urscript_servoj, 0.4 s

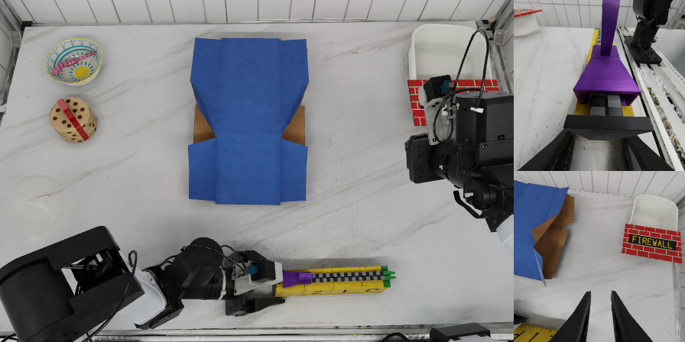R joints 7 69 61 -44 -1 -2, 323 -260 197, 62 10 -78, 17 -99 1, 29. L joints -55 105 17 59 28 14, 131 -29 14, 4 -90 -43, -100 -6 3, 57. Camera -7 6 846, 40 0 -91, -1 -100 0
servoj([0.1287, 1.1956, 1.0665, -0.7606, -0.0219, -0.0387]) # right
rq_move(175) # right
servoj([-0.9641, 1.8367, 0.2926, 1.0307, 0.4892, 0.2394]) # left
rq_move(98) # left

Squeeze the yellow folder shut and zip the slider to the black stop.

rq_move(174) # right
servoj([-0.9588, 1.8301, 0.2992, 1.0763, 0.5142, 0.2415]) # left
rq_move(96) # left
